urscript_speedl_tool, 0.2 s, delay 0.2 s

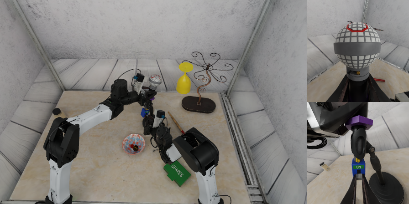R -36 752 553, -45 1 89, 82 40 41, 13. L -9 635 629, 86 17 49, 51 -17 -84, 31. Camera 895, 0 75 66, 100 1 0

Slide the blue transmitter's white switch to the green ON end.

speedl(in_tool([0.010, -0.004, 0.001, 0.00, 0.01, 0.00]), a=5) # right
rq_move(238) # right
speedl(in_tool([0.000, 0.000, 0.000, 0.00, 0.00, 0.00]), a=5) # left
rq_move(211) # left
